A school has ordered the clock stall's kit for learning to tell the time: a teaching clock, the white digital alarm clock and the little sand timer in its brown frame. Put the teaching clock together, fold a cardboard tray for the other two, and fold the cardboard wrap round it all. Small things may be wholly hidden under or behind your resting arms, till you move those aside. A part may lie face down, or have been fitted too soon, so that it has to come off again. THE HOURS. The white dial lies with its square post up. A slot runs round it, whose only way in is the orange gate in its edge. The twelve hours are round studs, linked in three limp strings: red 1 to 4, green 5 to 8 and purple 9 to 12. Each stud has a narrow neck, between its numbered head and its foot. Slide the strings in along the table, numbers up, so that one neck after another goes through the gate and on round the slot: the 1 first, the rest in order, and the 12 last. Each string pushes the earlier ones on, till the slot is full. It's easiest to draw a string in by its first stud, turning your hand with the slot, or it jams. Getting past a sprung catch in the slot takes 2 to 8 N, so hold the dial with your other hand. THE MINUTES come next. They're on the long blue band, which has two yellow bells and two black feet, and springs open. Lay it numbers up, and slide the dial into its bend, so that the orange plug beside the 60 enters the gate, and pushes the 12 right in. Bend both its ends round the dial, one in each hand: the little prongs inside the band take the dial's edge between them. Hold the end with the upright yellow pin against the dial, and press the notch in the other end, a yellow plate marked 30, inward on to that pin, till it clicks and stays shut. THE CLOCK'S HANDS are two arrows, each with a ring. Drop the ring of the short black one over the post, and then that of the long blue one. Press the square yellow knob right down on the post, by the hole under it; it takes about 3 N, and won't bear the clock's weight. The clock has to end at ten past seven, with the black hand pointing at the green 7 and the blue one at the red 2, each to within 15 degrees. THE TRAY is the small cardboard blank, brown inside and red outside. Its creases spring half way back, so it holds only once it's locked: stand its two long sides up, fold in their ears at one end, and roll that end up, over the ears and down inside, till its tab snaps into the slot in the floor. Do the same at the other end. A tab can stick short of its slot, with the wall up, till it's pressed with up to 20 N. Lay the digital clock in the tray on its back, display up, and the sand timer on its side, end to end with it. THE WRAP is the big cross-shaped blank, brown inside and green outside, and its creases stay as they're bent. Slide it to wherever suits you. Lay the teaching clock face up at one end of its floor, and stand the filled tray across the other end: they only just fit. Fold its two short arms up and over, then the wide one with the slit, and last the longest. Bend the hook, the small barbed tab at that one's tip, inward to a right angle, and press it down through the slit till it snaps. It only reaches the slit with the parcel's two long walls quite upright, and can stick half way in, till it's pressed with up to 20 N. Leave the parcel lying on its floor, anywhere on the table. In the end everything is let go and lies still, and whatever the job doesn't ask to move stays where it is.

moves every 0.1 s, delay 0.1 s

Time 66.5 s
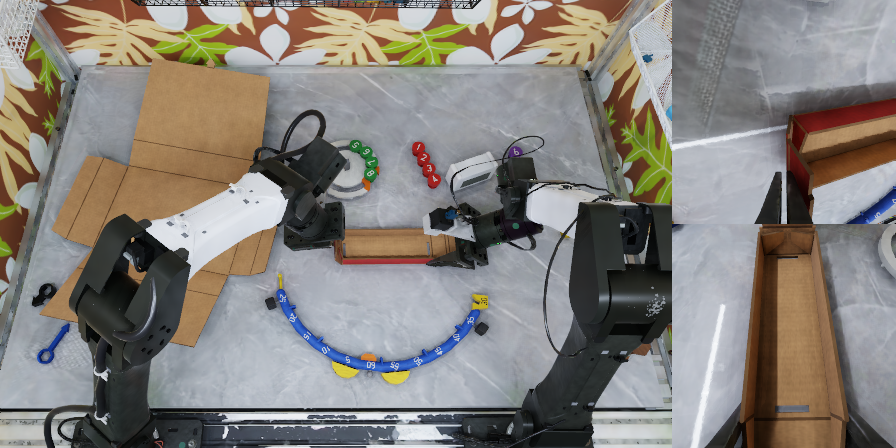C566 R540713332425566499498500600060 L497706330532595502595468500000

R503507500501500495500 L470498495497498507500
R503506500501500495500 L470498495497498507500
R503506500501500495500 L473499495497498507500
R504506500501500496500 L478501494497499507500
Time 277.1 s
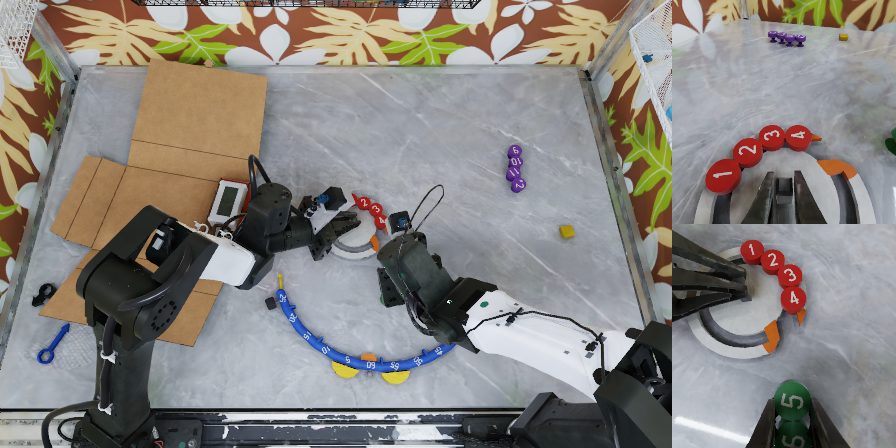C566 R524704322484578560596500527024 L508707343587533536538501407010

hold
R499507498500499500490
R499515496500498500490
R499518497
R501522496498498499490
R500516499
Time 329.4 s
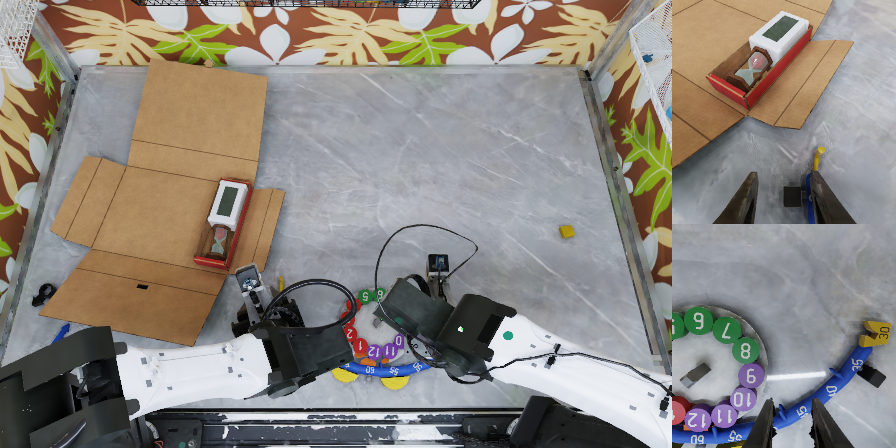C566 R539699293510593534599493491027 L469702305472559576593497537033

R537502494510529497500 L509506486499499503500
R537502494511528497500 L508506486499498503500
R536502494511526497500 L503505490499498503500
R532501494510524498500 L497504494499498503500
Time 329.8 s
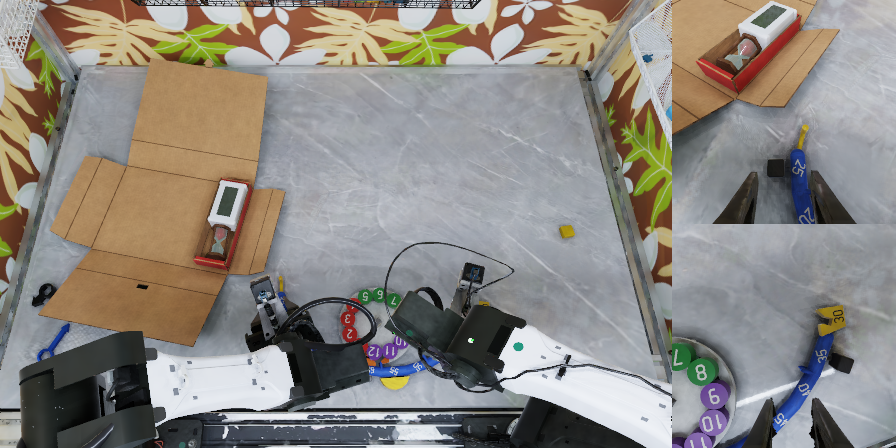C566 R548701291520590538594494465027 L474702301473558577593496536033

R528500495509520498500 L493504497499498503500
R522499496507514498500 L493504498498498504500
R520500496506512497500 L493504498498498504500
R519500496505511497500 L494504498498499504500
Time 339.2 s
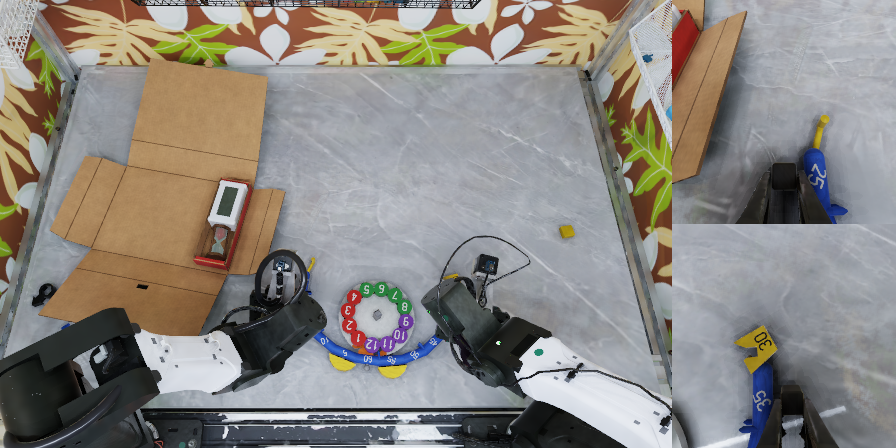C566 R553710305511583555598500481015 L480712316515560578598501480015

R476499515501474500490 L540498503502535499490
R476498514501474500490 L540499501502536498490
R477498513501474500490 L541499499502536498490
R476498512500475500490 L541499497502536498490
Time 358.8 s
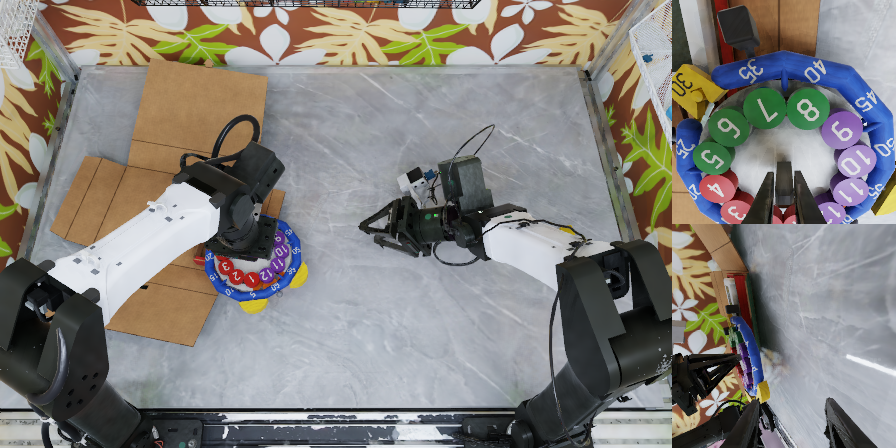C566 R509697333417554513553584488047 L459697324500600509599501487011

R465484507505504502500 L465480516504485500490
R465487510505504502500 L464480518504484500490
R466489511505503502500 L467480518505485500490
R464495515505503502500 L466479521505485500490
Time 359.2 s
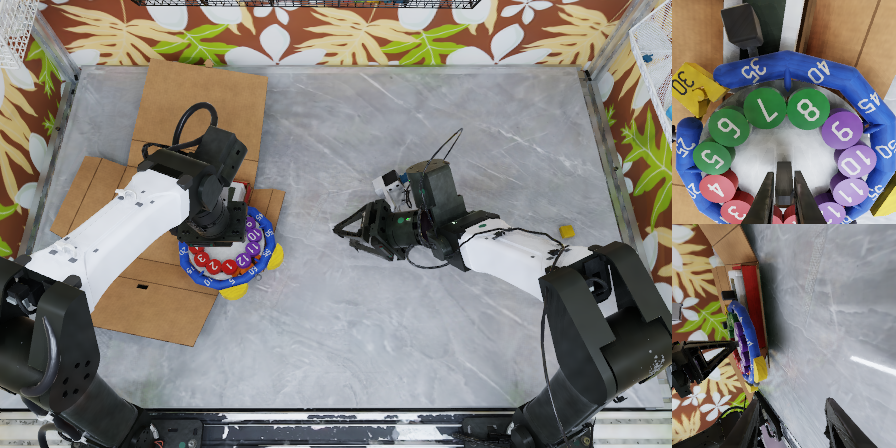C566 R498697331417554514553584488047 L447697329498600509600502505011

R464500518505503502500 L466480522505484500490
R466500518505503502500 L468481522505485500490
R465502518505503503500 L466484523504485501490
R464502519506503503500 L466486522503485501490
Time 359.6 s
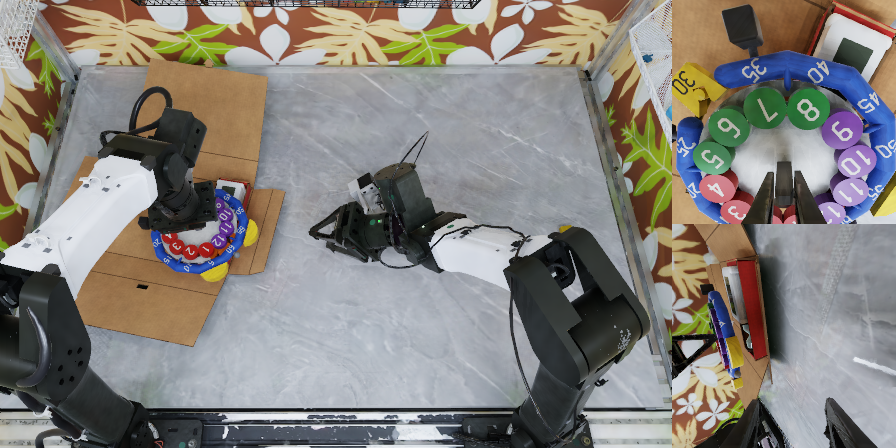C566 R489702332418555514554583487047 L436694336496599512598501522011

R466502519506503503500 L468486521504486502490
R476496517506503503500 L466486522504485502490
R486490515506503503500 L467487521504485502490
R492485514506502504500 L470487521504486501490
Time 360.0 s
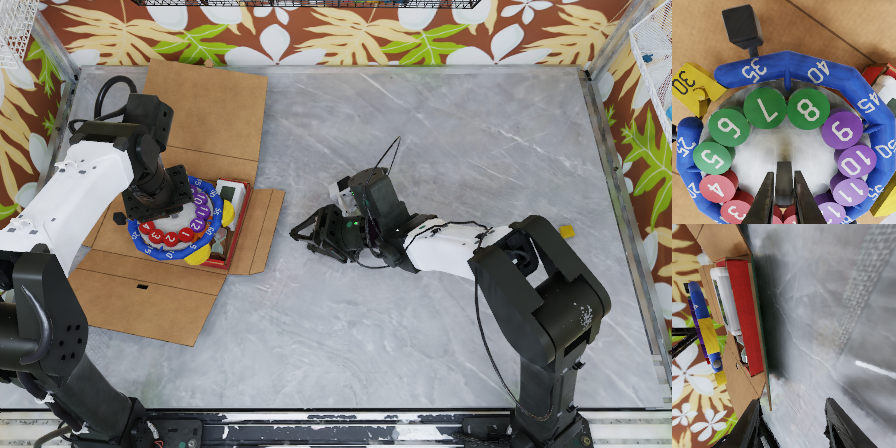C566 R482706334418555515554583487047 L424694343494599512592501539011

R493485513506502504500 L477487515504490501490
R493486511505501503500 L485492512504491501490
R494487511505501503500 L490496510504492502490
R495489509504501502500 L492499511504493502490
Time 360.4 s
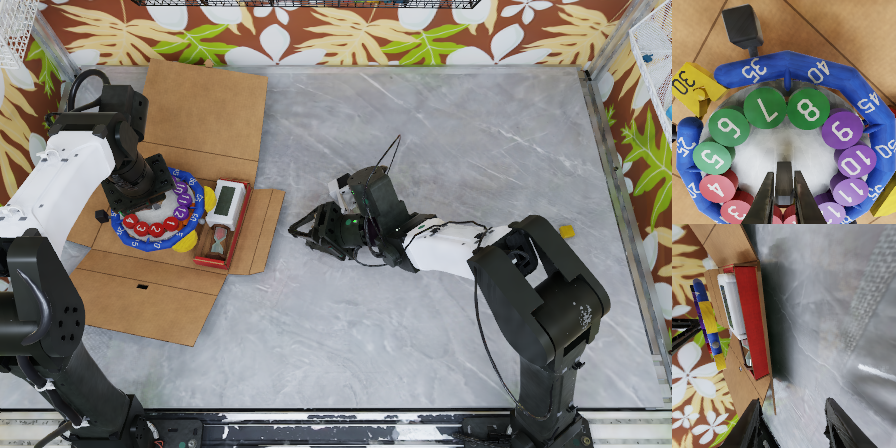C566 R481704336417554517552584488047 L419695345493599511588501547011

R497493505503501502500 L491499513505493502490
R499497502 L491497512505494502490
L492497511505494502490
L493497510505495502490
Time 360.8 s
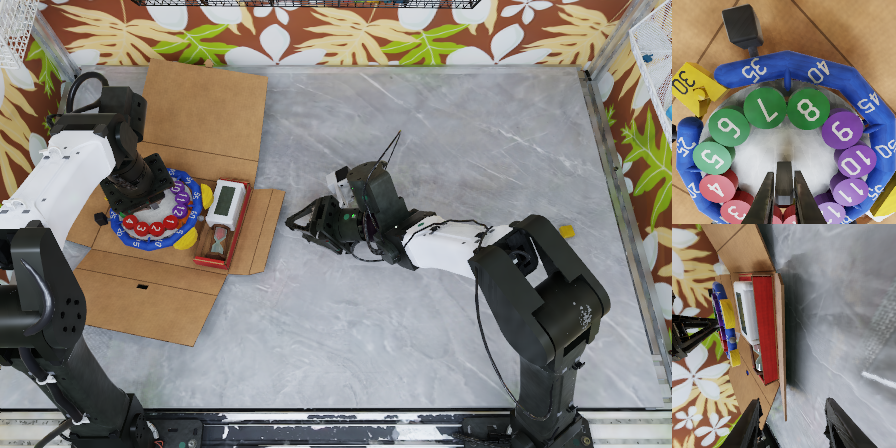C566 R480702337417552519551586490047 L417698347491599511585501553011

L493498510504495501490
R500501498 L493498509504495501490
R501501498 L494497507503496502490
L497494506503498502490
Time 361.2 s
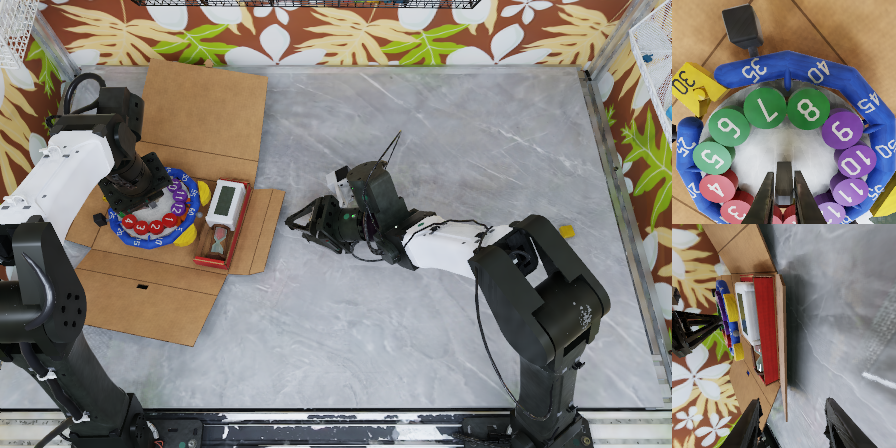C566 R480702337417552519551586490047 L415700348491599512583501556011

R501501498 L498492505503499502490
R501501498 L498491505503500502490
R501501498 L498491505503500502490
R501501498 L498492505503500502490
L499492505503500501490
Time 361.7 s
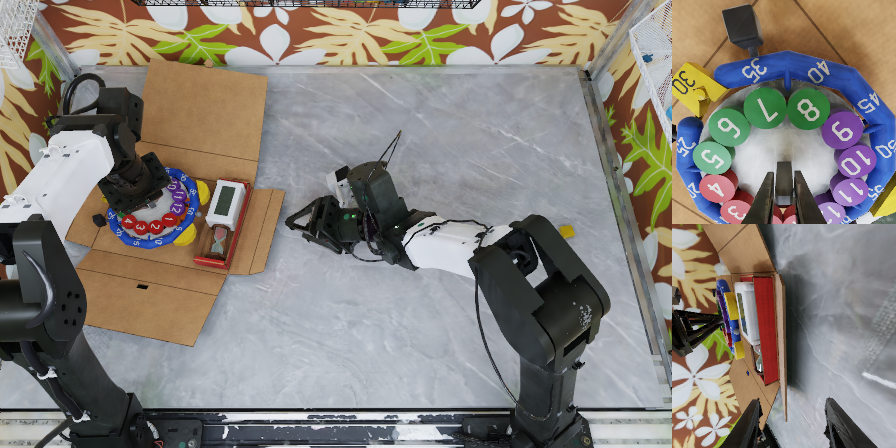C566 R480702337417552519551585490047 L415700348490599512582501557011

L499492505503500501490
L500492504503500500490
L500492504503500500490
L501493504
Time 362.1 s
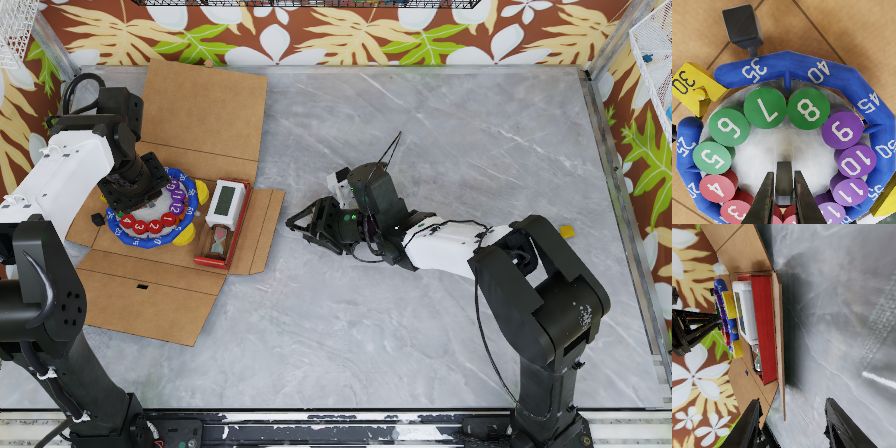C566 R480702337417552519551585490047 L415699348490599512582502557011

L501493503
L501494502
L501495501
L501496501
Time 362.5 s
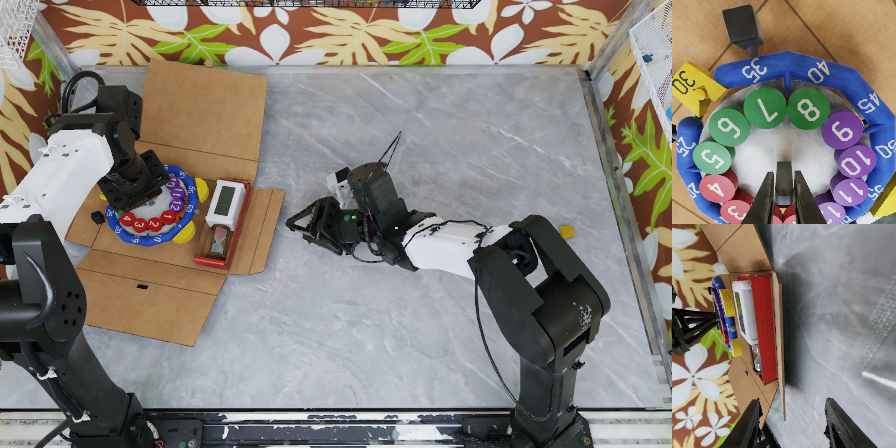C566 R480702337417552519551585490047 L415699349490599513582501557011

L500496500
L500498500
hold
hold
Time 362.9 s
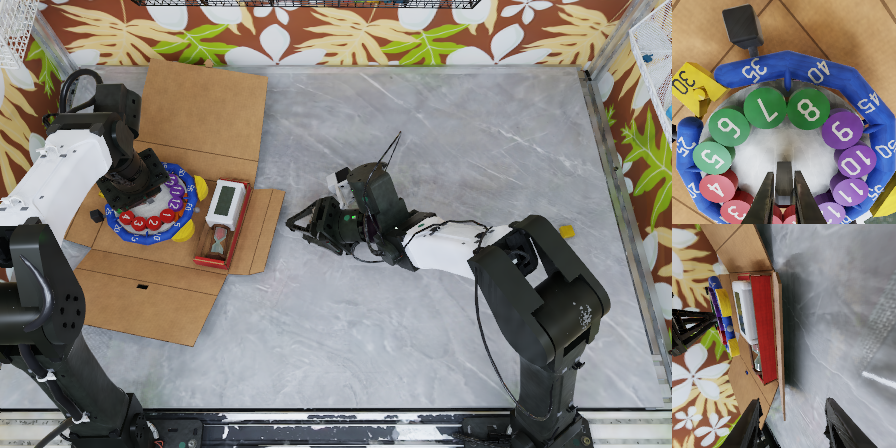C566 R480702337417552519551585490047 L415698349490598514582500557011

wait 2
R488507501500499500500 L499504500
R479513501 L498507500
R476515503 L498508500500499500490
R480515506 L498515499
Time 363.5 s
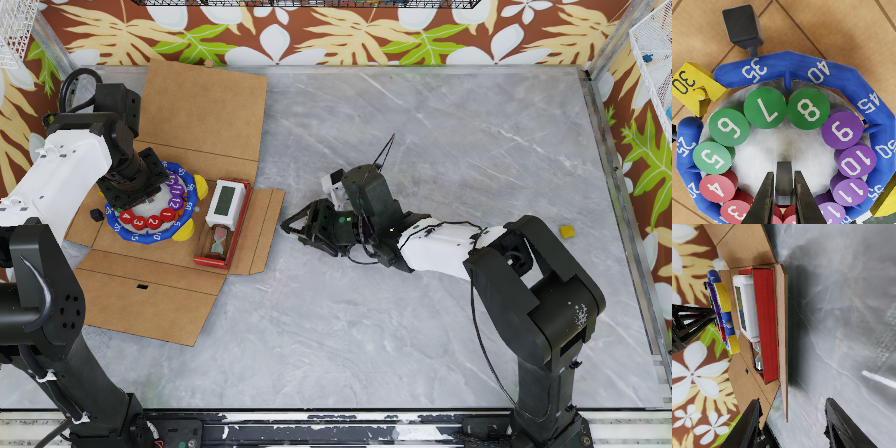C566 R475704335416552517551586491047 L415698350490598516582499557011

R486512509 L498522497
R491507511 L498522495
R488505511 L498523495
R487506509 L498522496
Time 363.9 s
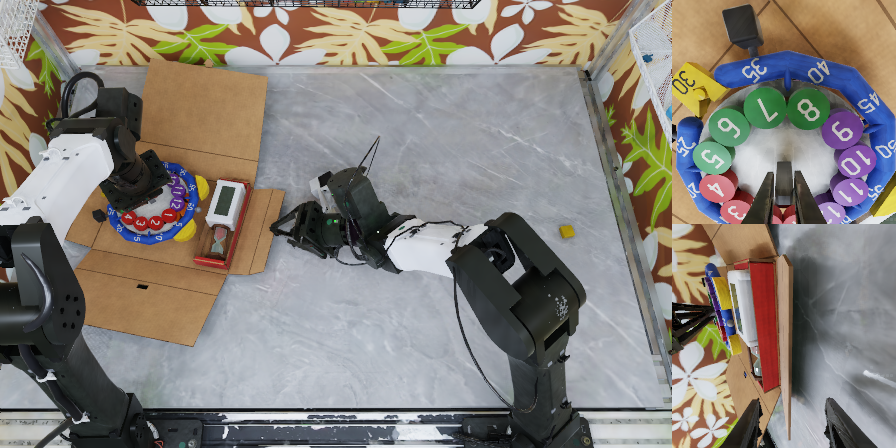C566 R472705336416551518551586491047 L415700350490598517582499557011

R486508508 L498524496
R488509507 L498525495497500500490
R490510507 L498525495496500500490
R491510507 L498526494496500500490
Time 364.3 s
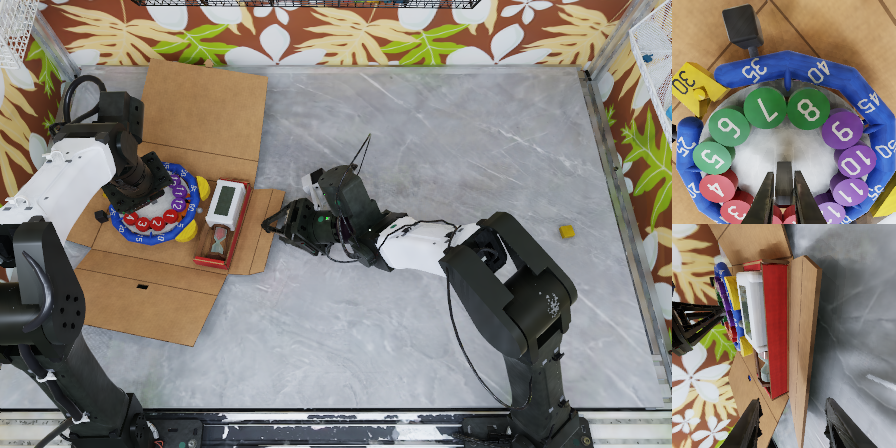C566 R469704337416550518550586492047 L415702351489598519582498557011

R494511506 L498525494496500500490
R496512505 L498526493495500500490
R498514504498501498483 L498524493495500500490
R499514504498500498483 L498522493495500500490
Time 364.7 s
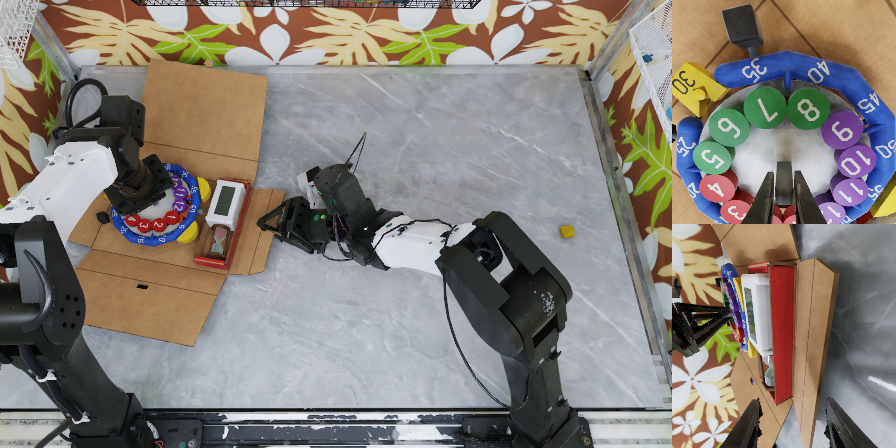C566 R467703338415550518550586493039 L415703351489597520582497557011

R499514504498500498472 L498522493494500500490
R499512504498500498481 L498521492494500500490
R498510505499500499490 L498521492494500500490
R498507506 L498520492494500500490
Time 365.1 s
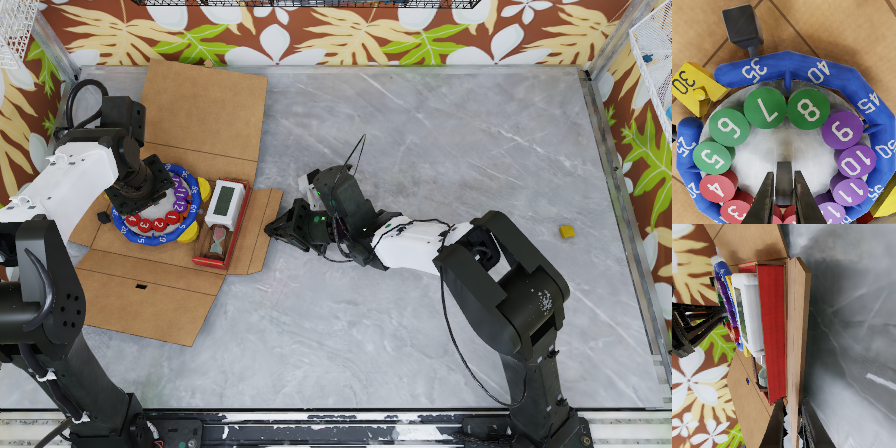C566 R467705337416551518551586491012 L415705351489598519582498557011

R498507505 L499518492495500500490
R498507504 L499512494496500500490
R500505502499500499488 L499504497
R500503502500500500488
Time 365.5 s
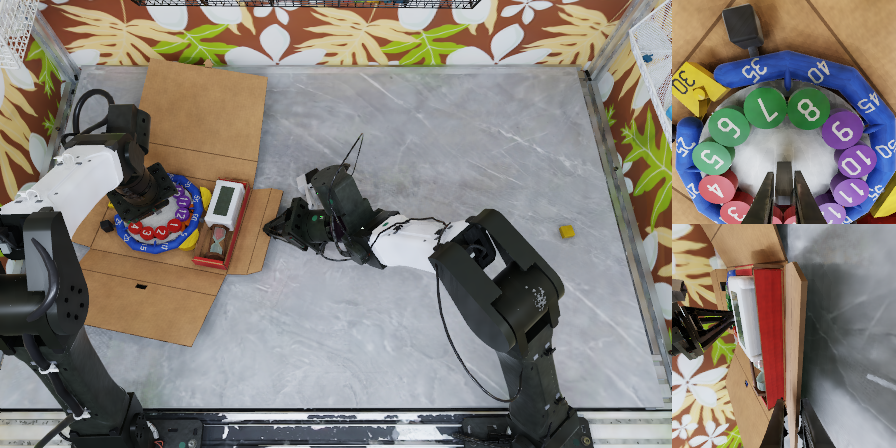C566 R467707338416552517551585491002 L414709349490598515582500557011

hold
hold
hold
hold
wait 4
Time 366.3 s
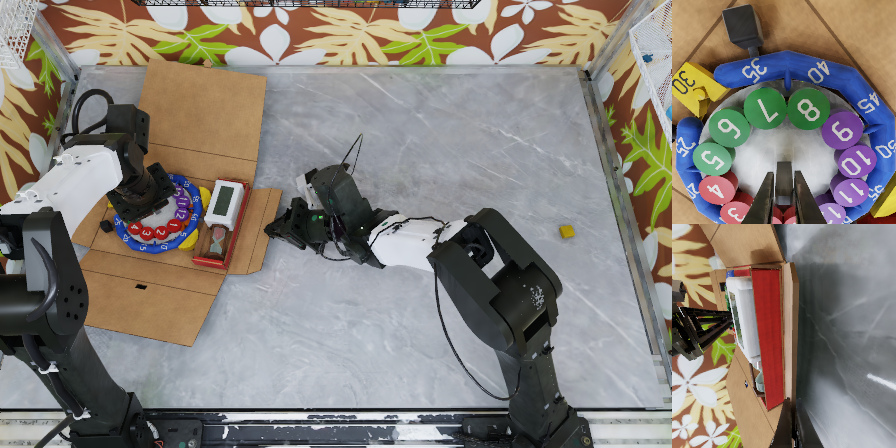C566 R467707338416551517551586491002 L414709349489598515582500557011

L501500501
L501500501500500500520
L501500501500500500520
L501500501500500500517
hold
L501502499
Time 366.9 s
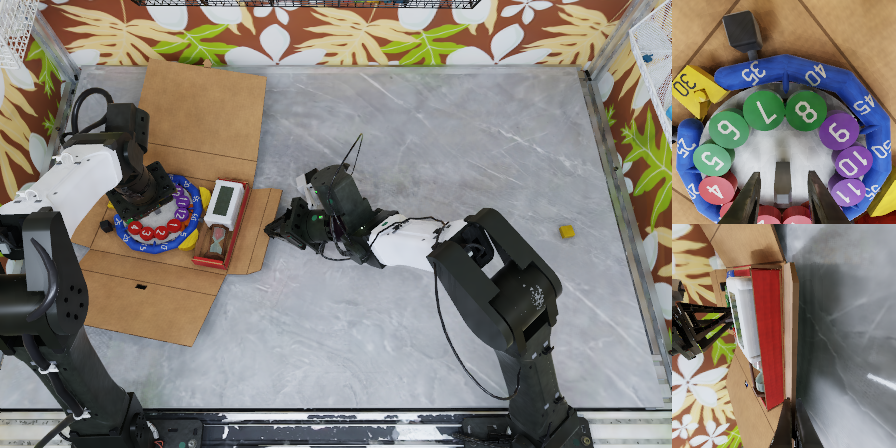C566 R467707338416551517551586491002 L414709350489598515582500557030

L501502499
L501502499
L501502499
L500494499
L500487499
L501476499
L501468497
R505500499 L501468495
R509500499500499500498 L500469494
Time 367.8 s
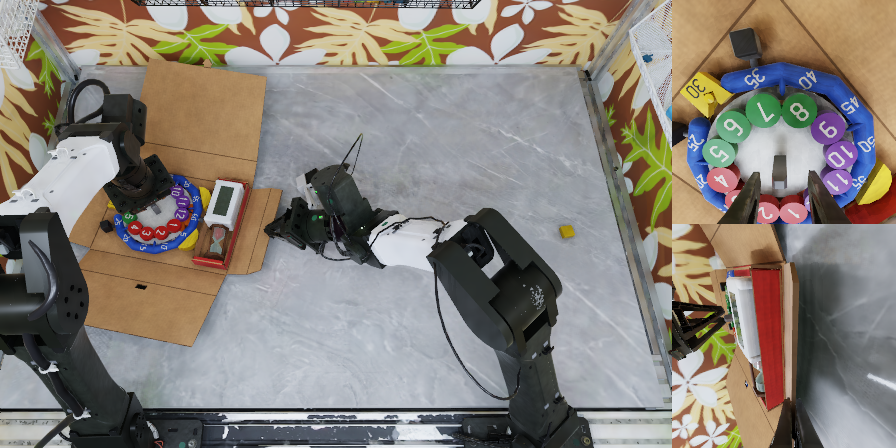C566 R467707338416551517551586491002 L414703351489598515582500557030

R519500497 L505474490499505493500
R529500496500497500498 L510477489498509487500
R542500495500496499498 L515481487498513481494
R548495495500496499498 L517482487499515477494
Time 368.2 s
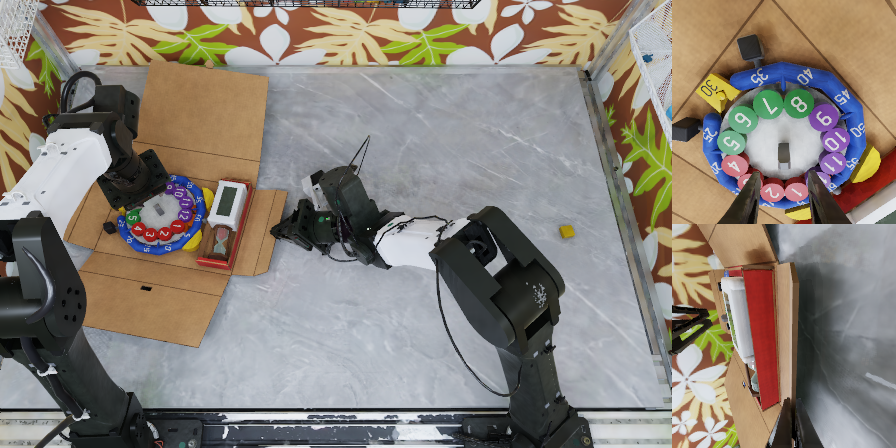C566 R472709338415551515550586492002 L415699349498599512585496553028

R537492494500497500498 L515484489500513482500
R536490494500497500498 L518483490501514481500
R537489493500496500498 L520481491502515479500
R531488493500496500498 L517482493503512482500
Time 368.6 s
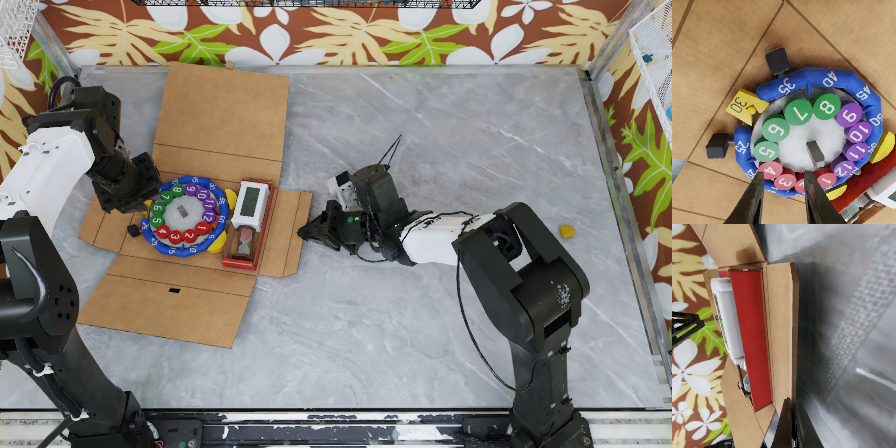C566 R484710338416552514552585493002 L418698346515598509588482543025

R535487493500496501498 L517484491503512480493
R538487492500496501498 L520485490503514478493
R531487491500496501498 L518487491503512482500
R533486491500496502498 L519488491503512480500
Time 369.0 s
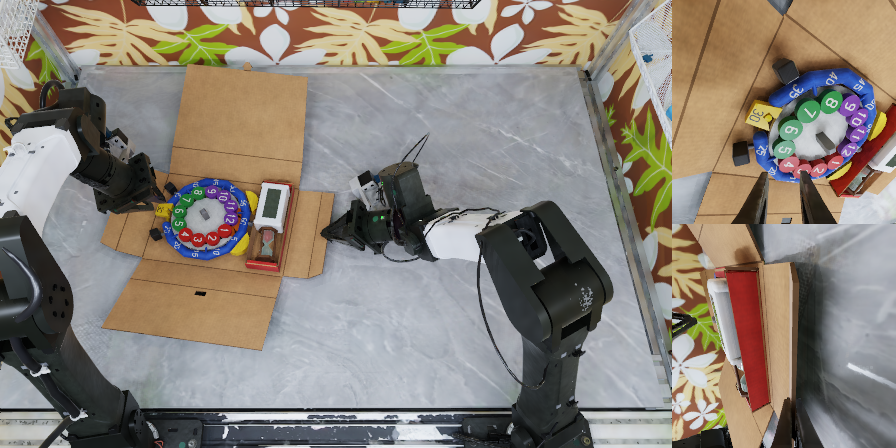C566 R497711339416553512553585494002 L421695345533594508588466532018

R535486491500495502498 L521490490504513478500
R529486490500495502498 L517492491503511481500
R533486490500495502498 L518495490503511479493
R535486488500495502498 L521497488503512476493
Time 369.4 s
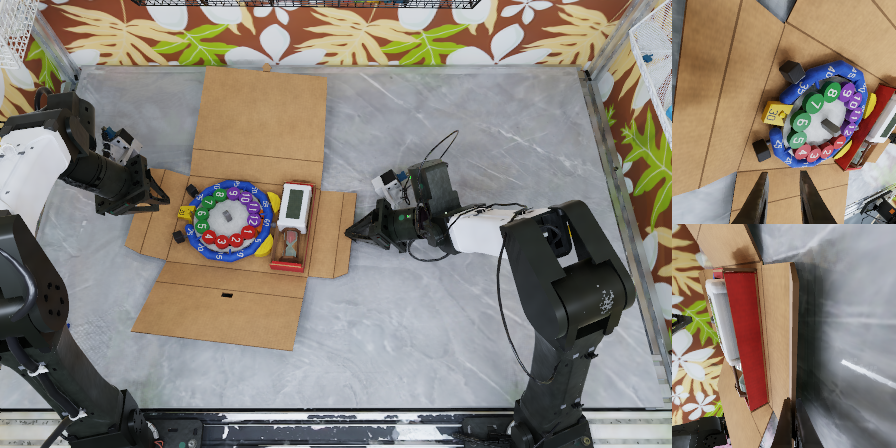C566 R507711339416553510553584495002 L424694343547588508585452521014

R528486488500495502498 L519497489502510479500
R532486488499495502498 L519498487502510477500
R534485487500494503498 L521498486503511475500
R527485488500495503498 L519498487502509479500
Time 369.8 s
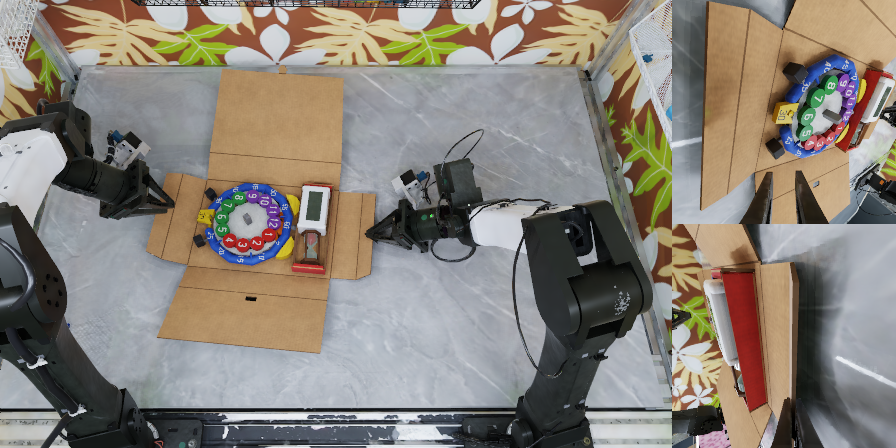C566 R518712338416554507554584497002 L427695342562578505578438511012

R530484489500495503498 L519499486503509477495
R533483490500495502498 L521498486505510475495
R526483491500495503498 L517496488504507478500
R525484491499495503498 L523503484502504482500
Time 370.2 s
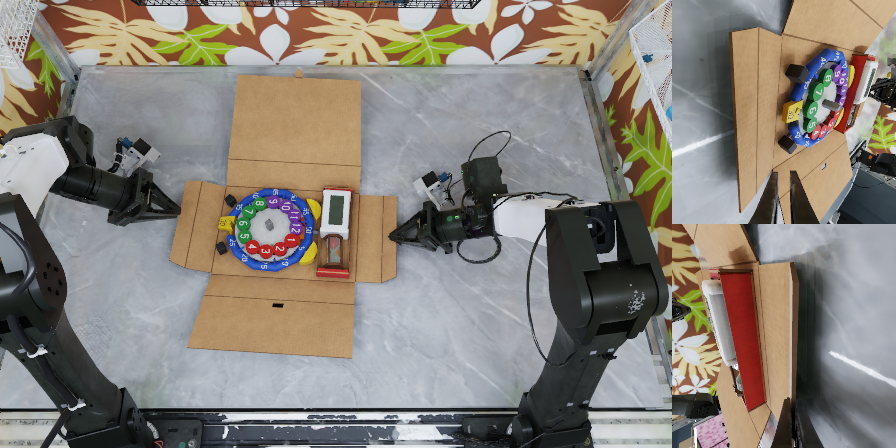C566 R527711337417555506555584497002 L430697340573569502569427503005

R520484491499495504498 L528505481502502486500
R519485491499495505498 L531507481502501488500
R516486491499496505498 L526501489505501491500
R513487491499496505498 L519491499507500493500
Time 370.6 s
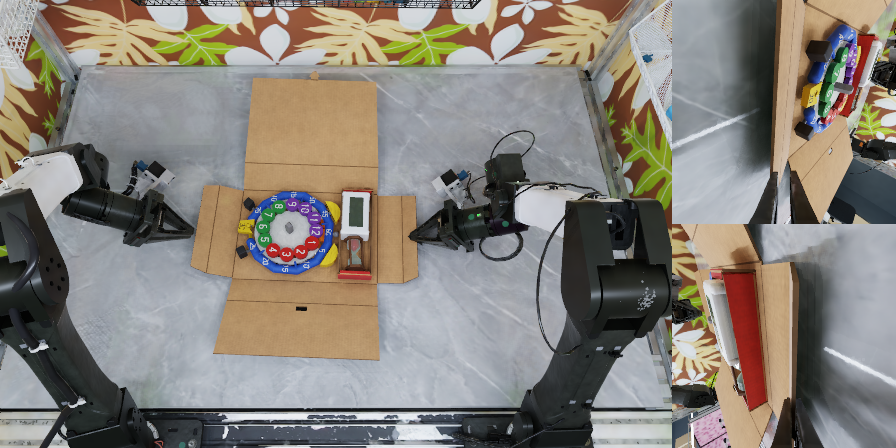C566 R536710337417556503556583499002 L436704332578563497563422503005

R511487492499497505498 L511485504507498494500
R510487493499497505498 L508483504505498494500
R509487493499498505498 L507484501503498494500
R507487494500498505498 L507485499502498494500
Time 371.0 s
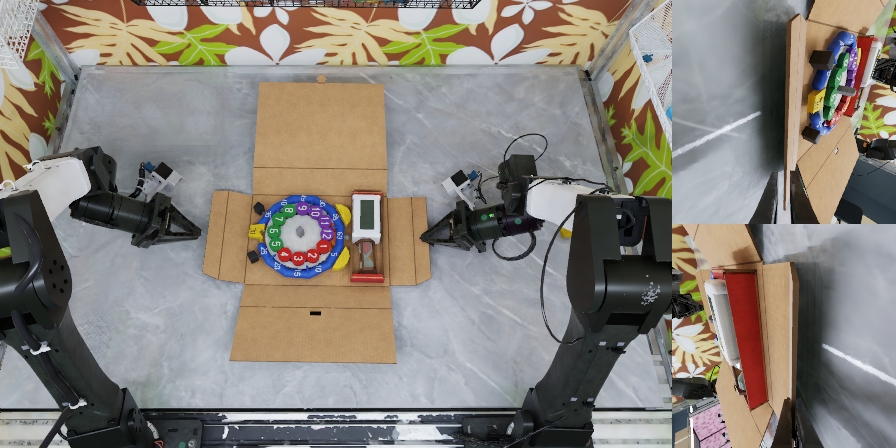C566 R539710336417555501555583500002 L437704334578563499563422501005

R504488495500498505498 L507485499502498494500
R504488496500498505498 L506487499501498495500
R504488497500499504498 L504491499501499496500
R506488496500499504498 L503496499
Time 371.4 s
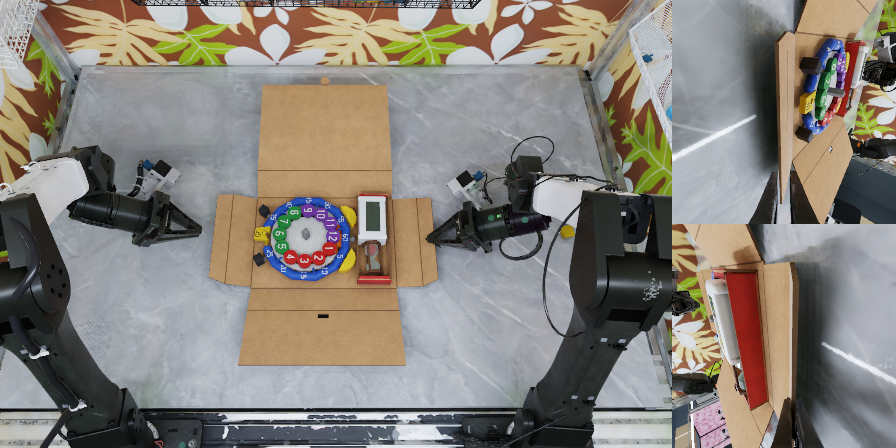C566 R542710336416555500555584501002 L438700334581559502559419499005

R504488497500499504498 L502499498
R501488498500499504498 L501500498
R499488498500500504498 L500501498
R498488498500500504498 L500501498
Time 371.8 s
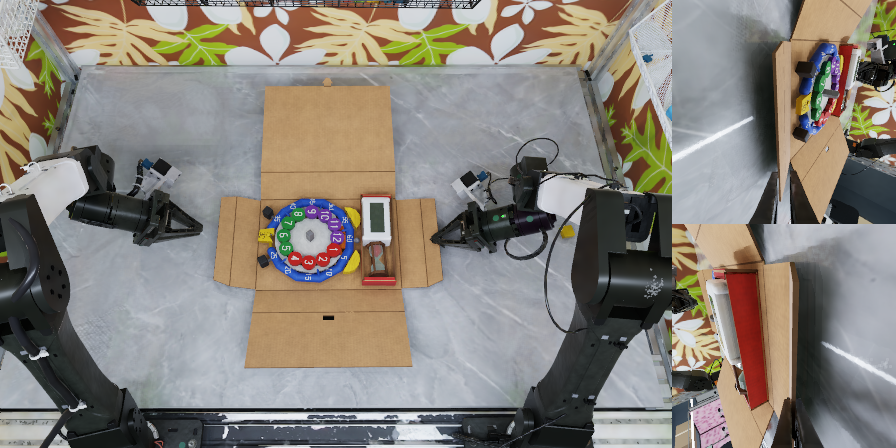C566 R543710335416554500554584501002 L439700334581558502558419500005

R498488498500500504498 L500501498
R498488498500500504498
R498488498500500504498
R497488499500500504498
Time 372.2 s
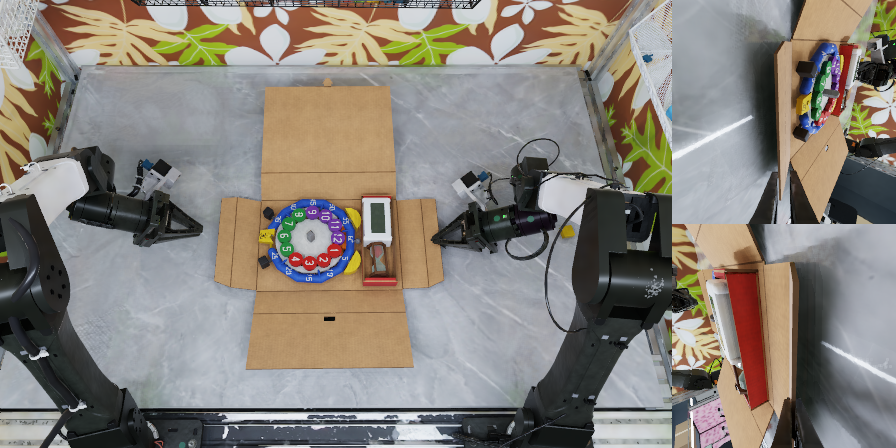C566 R544710335416554499554584502002 L439700334582558502558418500005

R496489499500500503498
R496490500500501503498
R496491500500501503498
R497492500
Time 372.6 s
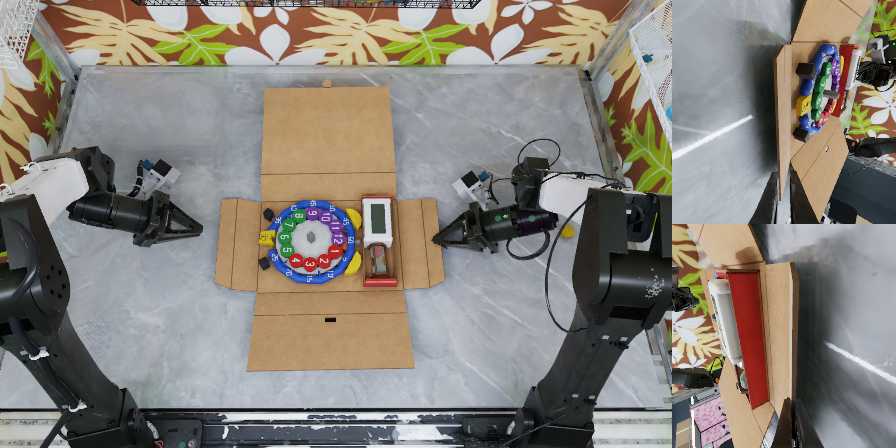C566 R543709335416554499554584502002 L439700334582558502558418500005

R497493500
R498495501
R499497501
hold
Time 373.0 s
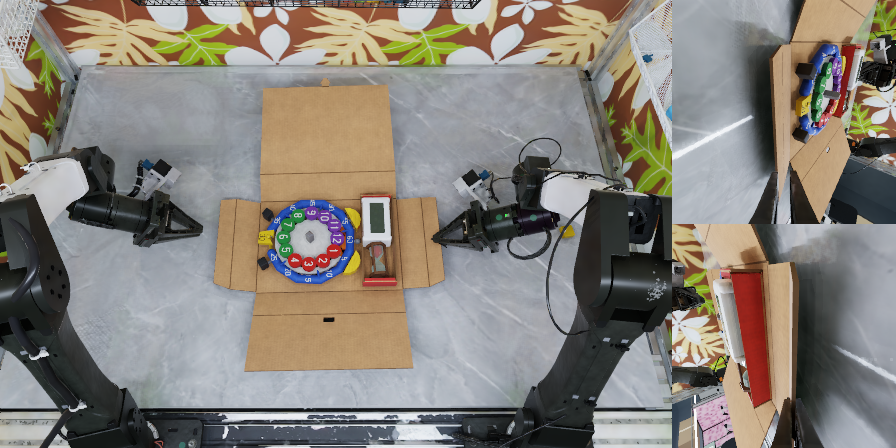C566 R543708335415552499552585502002 L439700334582558502558418500005

hold
hold
hold
hold
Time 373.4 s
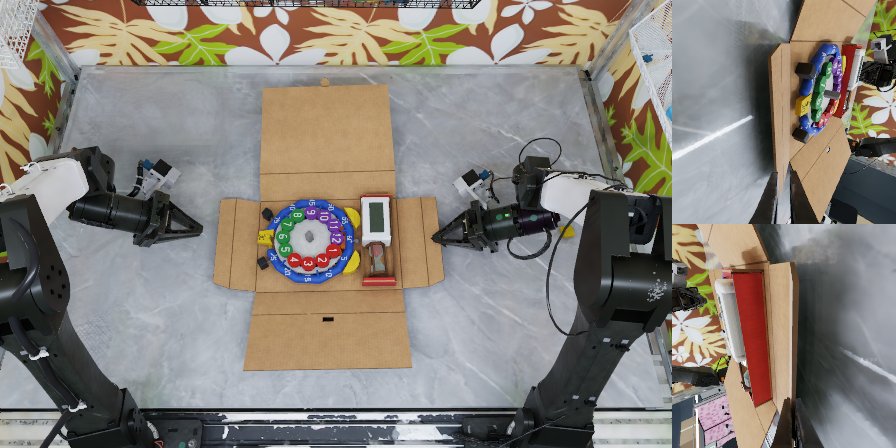C566 R543707335414552500552586501002 L439700334582558502558418500005

hold
hold
hold
hold
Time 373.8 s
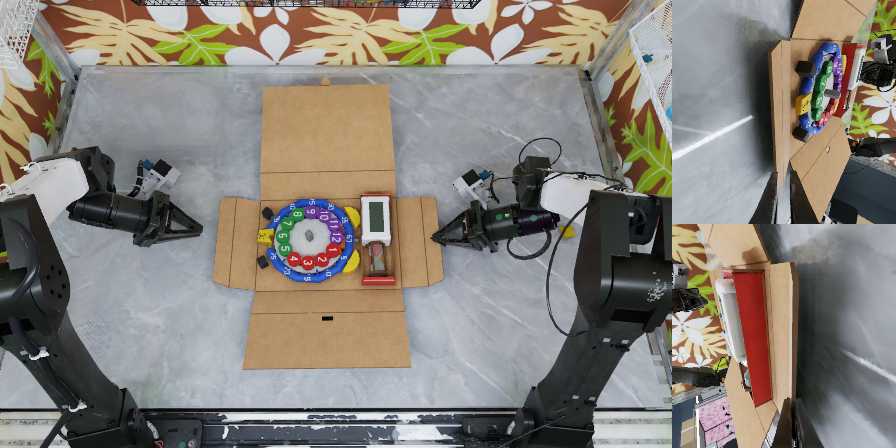C566 R543707335414552500552586501002 L439700334581558502558419500005

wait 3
L499512500
R500500499 L498523500499499499500
R500500499500500499514 L498522501
R501500499500500499512 L498518503
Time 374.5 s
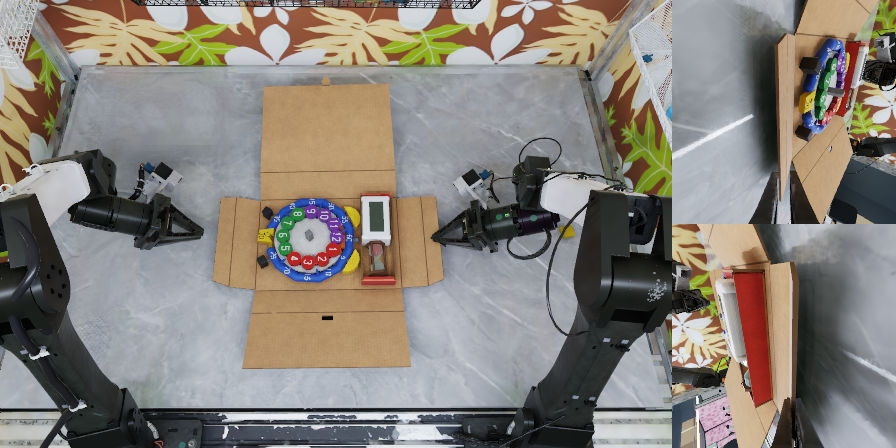C566 R543707335414551500551586501004 L439703332582558500558418501005

R501501499499500499509 L498510504
R502506496497499498500 L498506504
R501507495497499498500 L499505504
R502507495497499498500 L499505503
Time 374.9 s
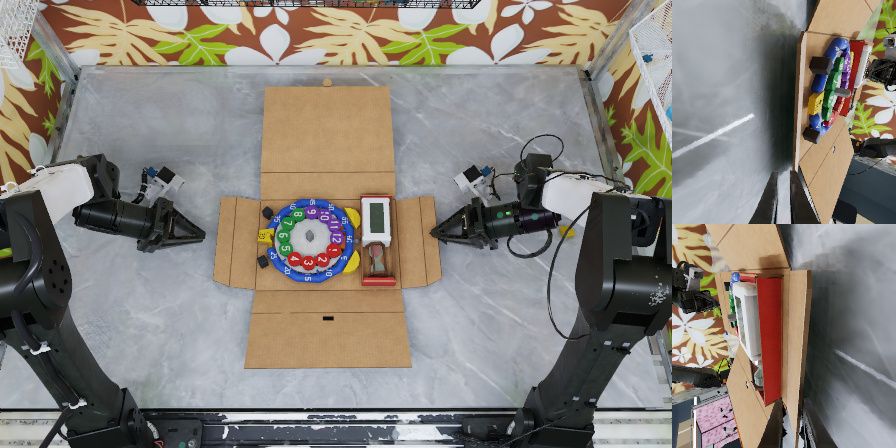C566 R543705336414550502550586504014 L439705333581558501558419500005

R511507495497500498500 L499503502
R520507496497500498500
R523507497497499498495
R524508498497499498495
